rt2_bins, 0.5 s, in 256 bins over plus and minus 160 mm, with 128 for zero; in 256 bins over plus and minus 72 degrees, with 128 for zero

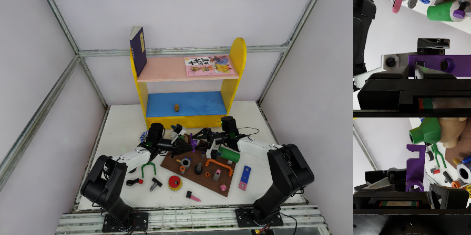R 305 -32 180, -5 98 -19, -35 -19 -92, 65. L 266 -4 196, -10 -98 -15, 93 -4 -37, 10. Camera -118 62 877, 65 -1 -76, -3 -100 -2

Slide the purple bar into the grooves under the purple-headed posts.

0 128 129 129 128 128 128 78 128 128 128 128 128 128 255
